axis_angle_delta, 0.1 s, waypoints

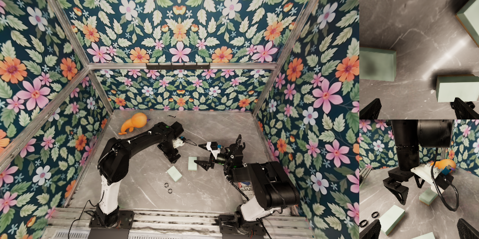R 283 -112 155, 27 96 -7, 96 -28 -3, 92. L 304 48 81, 0 -1 -100, -75 -66 1, 92. Camera -103 -46 853, 67 5 -74, 4 -100 -3

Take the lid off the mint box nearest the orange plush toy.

right position: 0.0 0.1 0.0; rotation: 0.68 -0.73 0.11 0.1; gripper: 9.2
left position: 5.0 2.2 1.0; rotation: 0.06 0.07 -1.00 2.3; gripper: 9.3
